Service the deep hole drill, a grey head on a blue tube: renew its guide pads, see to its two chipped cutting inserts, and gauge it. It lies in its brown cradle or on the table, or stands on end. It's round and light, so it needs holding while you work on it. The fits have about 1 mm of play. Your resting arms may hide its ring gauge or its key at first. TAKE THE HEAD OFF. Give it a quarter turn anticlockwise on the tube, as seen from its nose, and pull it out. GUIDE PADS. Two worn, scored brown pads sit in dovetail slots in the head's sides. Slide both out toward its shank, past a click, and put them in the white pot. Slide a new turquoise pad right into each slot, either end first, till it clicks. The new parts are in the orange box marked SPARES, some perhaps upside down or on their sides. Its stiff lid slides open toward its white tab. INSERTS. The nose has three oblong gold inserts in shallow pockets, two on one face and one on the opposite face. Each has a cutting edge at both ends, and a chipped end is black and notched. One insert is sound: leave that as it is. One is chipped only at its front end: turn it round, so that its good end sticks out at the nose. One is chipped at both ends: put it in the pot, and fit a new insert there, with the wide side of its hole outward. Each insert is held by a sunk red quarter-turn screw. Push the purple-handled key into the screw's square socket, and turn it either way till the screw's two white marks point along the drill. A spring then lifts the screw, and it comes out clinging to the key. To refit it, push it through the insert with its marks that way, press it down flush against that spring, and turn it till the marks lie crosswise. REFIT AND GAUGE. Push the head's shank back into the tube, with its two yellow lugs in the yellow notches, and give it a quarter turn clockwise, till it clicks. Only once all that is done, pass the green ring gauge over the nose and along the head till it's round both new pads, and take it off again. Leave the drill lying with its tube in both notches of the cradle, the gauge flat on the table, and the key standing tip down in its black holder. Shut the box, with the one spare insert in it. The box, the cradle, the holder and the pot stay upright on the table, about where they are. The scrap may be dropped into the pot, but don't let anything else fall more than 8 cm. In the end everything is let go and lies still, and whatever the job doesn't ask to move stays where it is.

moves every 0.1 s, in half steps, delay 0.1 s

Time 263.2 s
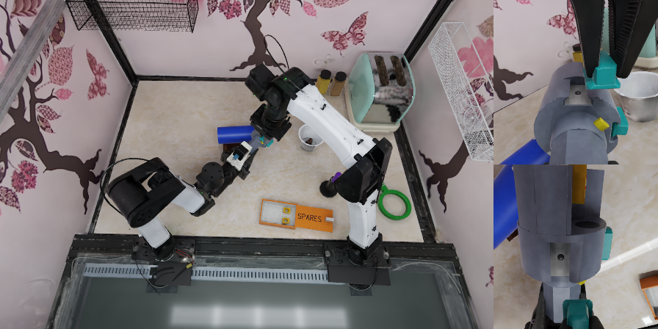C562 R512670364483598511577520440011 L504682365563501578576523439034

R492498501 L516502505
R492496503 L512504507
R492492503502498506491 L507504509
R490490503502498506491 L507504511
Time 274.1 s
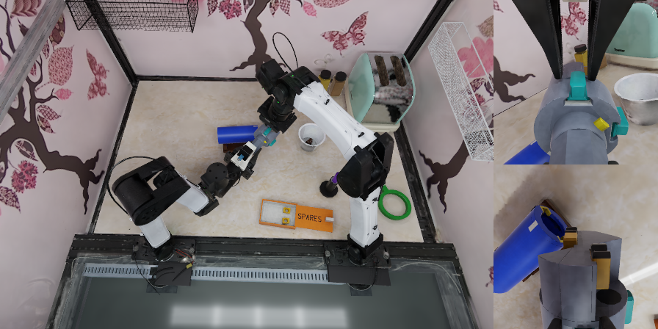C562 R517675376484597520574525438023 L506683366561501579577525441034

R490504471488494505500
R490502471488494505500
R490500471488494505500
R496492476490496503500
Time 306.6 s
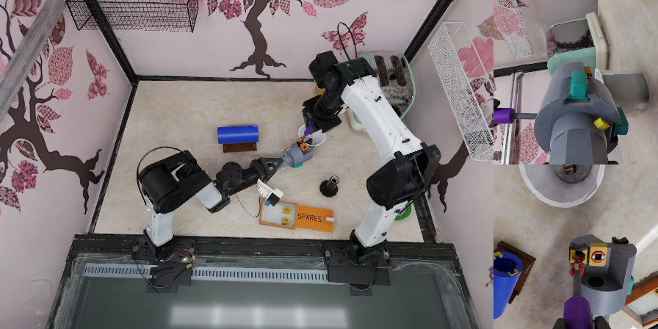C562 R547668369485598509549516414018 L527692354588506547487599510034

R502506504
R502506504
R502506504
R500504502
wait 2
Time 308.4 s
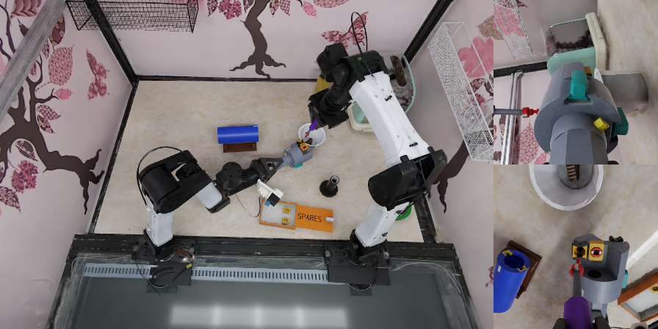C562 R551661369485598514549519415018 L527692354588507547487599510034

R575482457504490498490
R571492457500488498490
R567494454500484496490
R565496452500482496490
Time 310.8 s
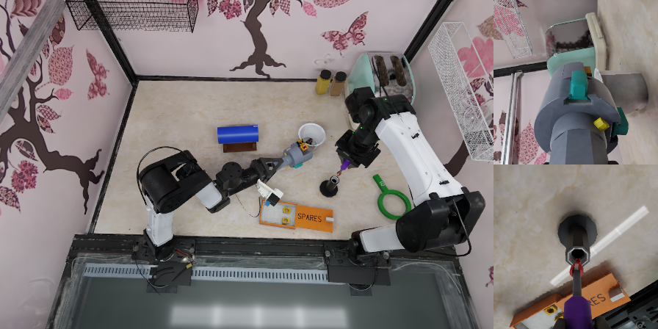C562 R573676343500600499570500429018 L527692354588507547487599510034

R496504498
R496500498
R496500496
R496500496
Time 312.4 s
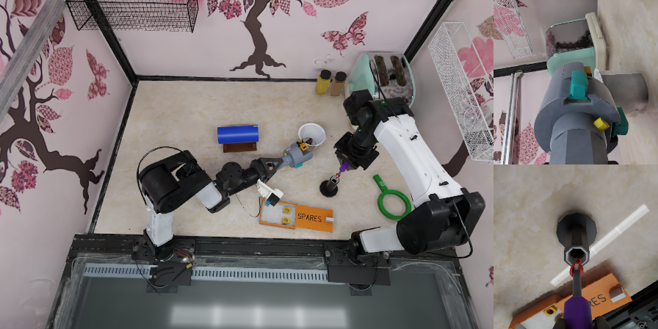C562 R573677341500600499570499428018 L527692354588507547487599510034

R498516500
R498512504
R500510506
R500508506
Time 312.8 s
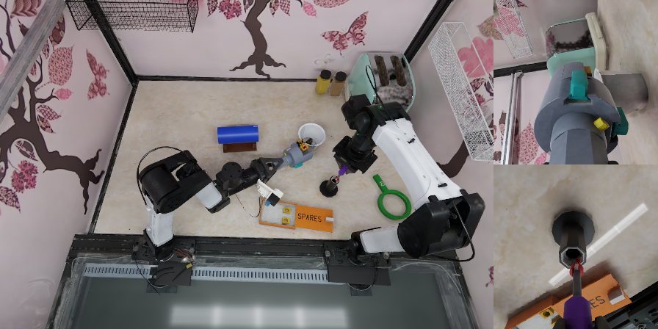C562 R572680340500600498570499428018 L527692354588507547487599510034

R500506506
R500504504
R500504506502500500490
R500508506498500500490
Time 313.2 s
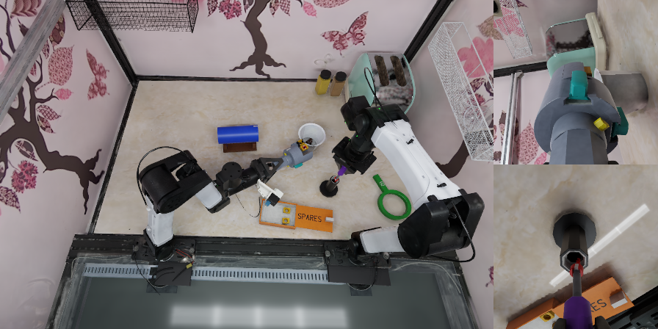C562 R572681341500600499570499428018 L527692354588507547487599510034

R500506506
R500506504
R500506504
R500506504
R500506504
R500506504
R500504504
hold
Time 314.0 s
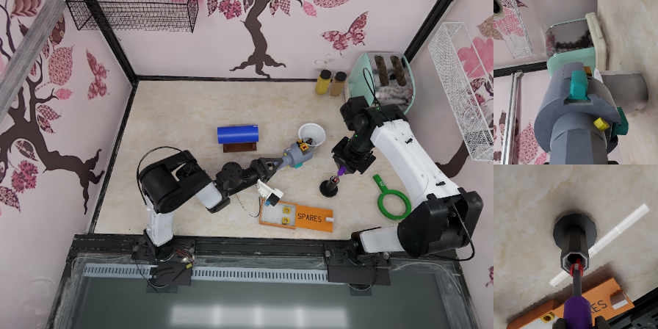C562 R572682341500600498570499428018 L527692354588507547487599510034

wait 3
R500500502
R500502502
R500506502
R500508502
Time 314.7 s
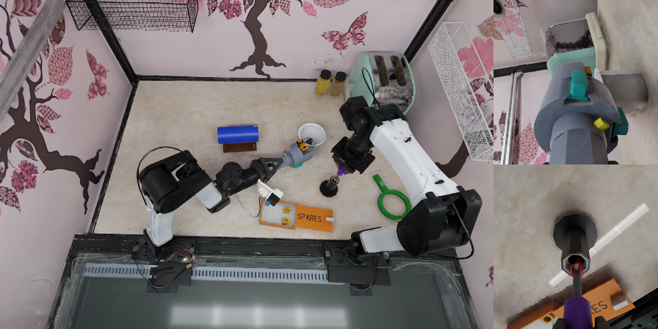C562 R572682341500600498570499428018 L527692354588507547487599510034

R500512500
R500514498
R502516498
R502514498
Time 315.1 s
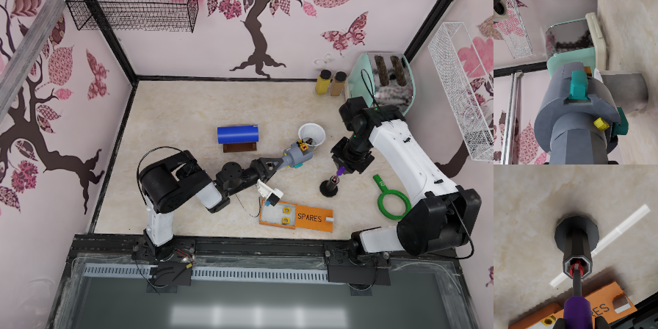C562 R572683342500600498570499428018 L527692354588507547487599510034

R500516498
R500516498
R500518498
R500518498
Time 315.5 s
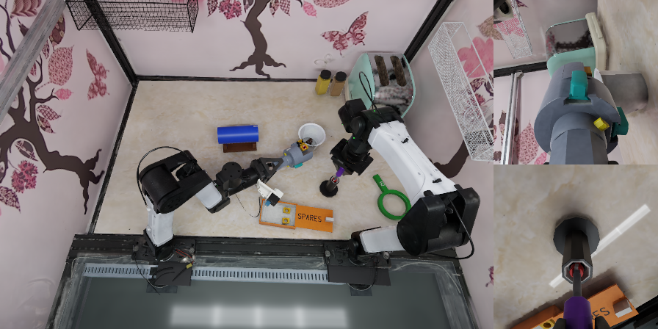C562 R572685342500600498570499428018 L527692354588507547487599510034

R500518498
R500520500
R500516500
R500516500
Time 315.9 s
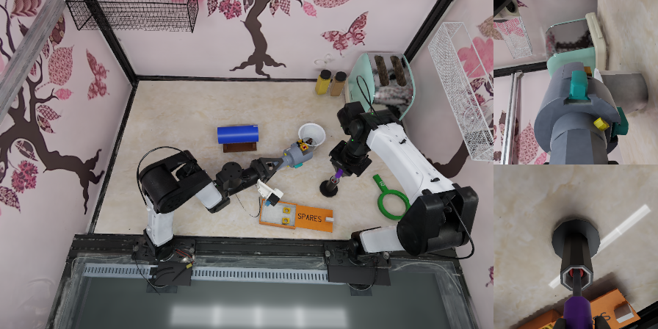C562 R572688341500600498570499428018 L527692354588507547487599510034

R500518500
R500518498
R500520498
R500520498
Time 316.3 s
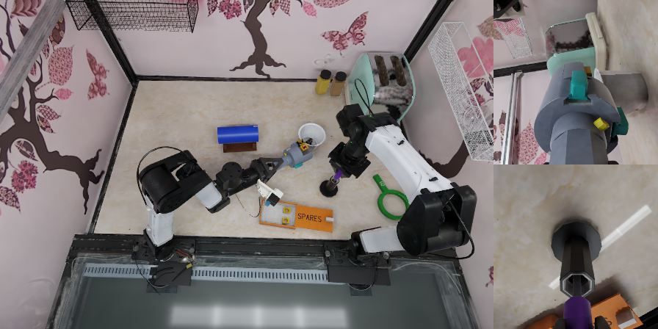C562 R572690342500600498570499428018 L527692354588507547487599510034

R500518500
R500520500
R500520500
R500518498
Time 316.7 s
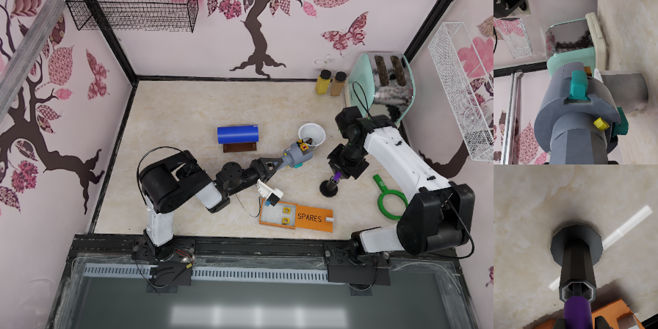C562 R572693342500600498570499428018 L527692354588507547487599510034

R500518498
R500518498
R500518498
R500518498
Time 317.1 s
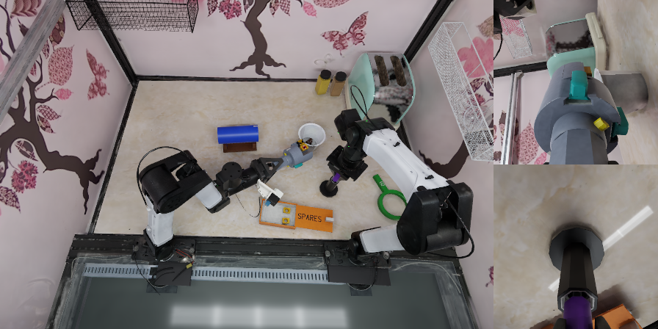C562 R572695341500600498570499428018 L527692354588507547487599510034

R500514500
R500512498
R500508498
R500506498
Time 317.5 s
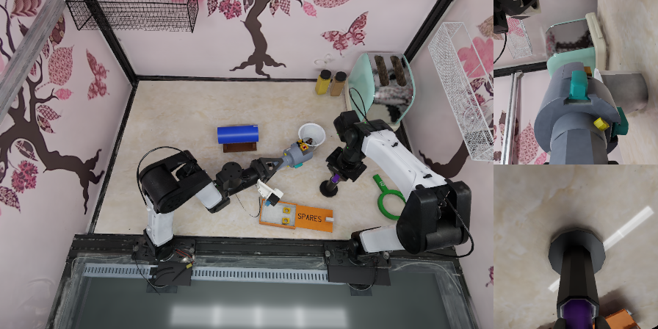C562 R572697342500600498570499428018 L527692354588507547487599510034

R500506498
R500506498
R500504498
hold
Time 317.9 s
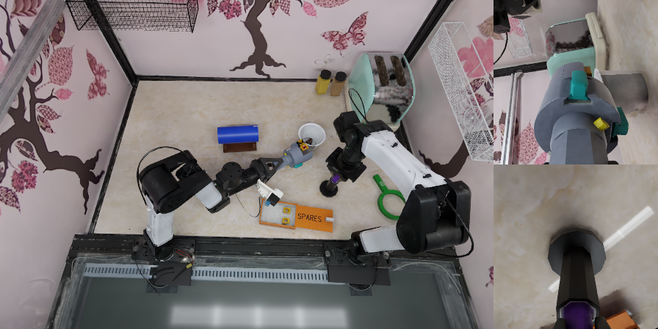C562 R572697342500600498570499428018 L527692354588507547487599510034

hold
hold
R500500498500500500518
R500500498500500500518
R500500498500500500515
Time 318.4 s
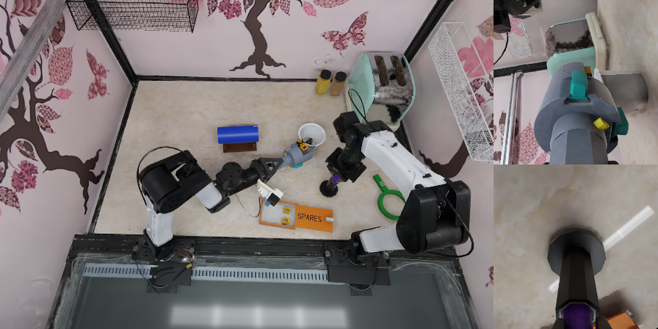C562 R572697341500600498570499428026 L527692354588507547487599510034

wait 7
R500490500
R500480500
R500456500
R498434502
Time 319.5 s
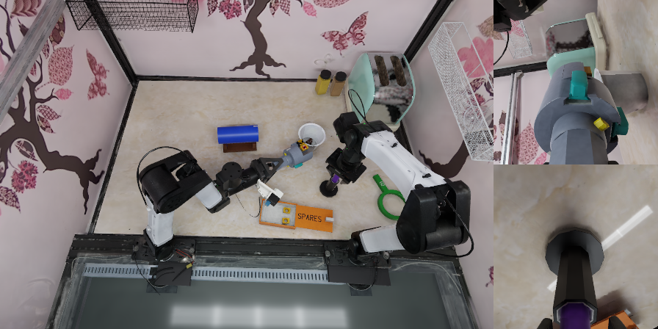C562 R572697341500600497570498428034 L527692354588507547487599510034

R493418510504492500500
R491418509502484500500
R487430513502472502500
R481442519500462502500
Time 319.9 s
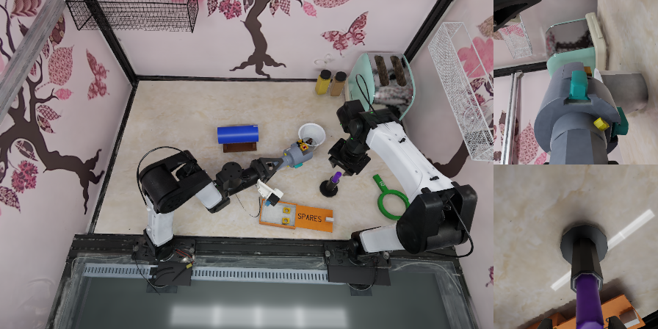C562 R571686344499600501572501431034 L527692354588507547487599510034

R474458524498452502500
R470468528498448502500
R466472530500446502500
R466472532502444504500
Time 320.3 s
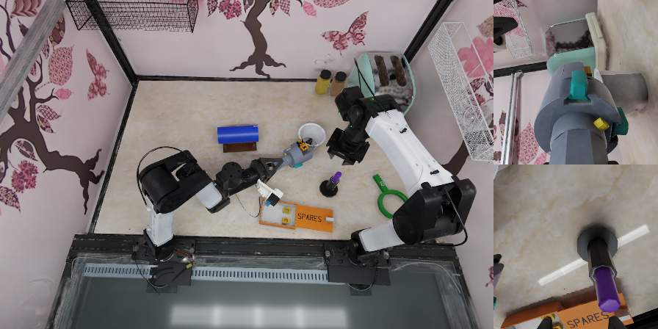C562 R568679349498600503585503447034 L527692354588507547487599510034

R464474534504444504500
R464478536504444504500
R462484536506444502500
R460486535506444502500
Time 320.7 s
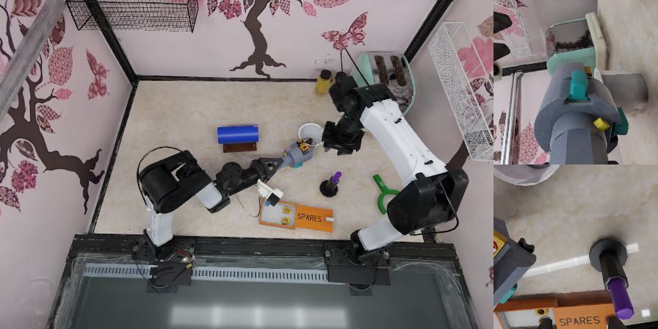C562 R564676355497600505596505471034 L527692354588507547487599510034

R460490535506444502500
R457492539508444505500
R457498539508444505500
R455500539510442505500
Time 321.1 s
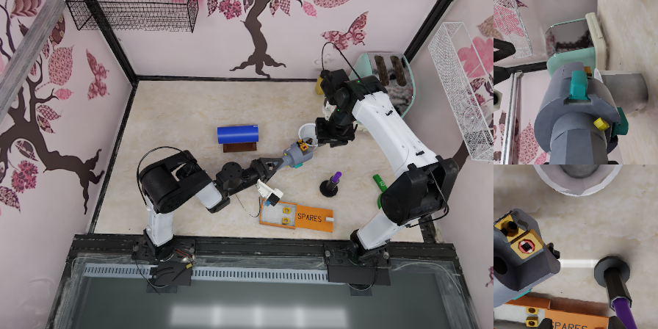C562 R559675360495600506600505497034 L527692354588507547487599510034

R453504541510442505500
R451506543512442505500
R451510543512446505500
R455510539512452507500
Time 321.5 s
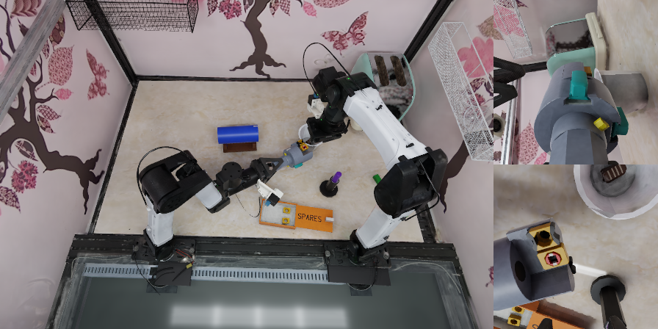C562 R555677364493600506597505524034 L527692354588507547487599510034

R460508535512462507500
R466508530510470507500
R470508526508478507500
R472510524508482507500
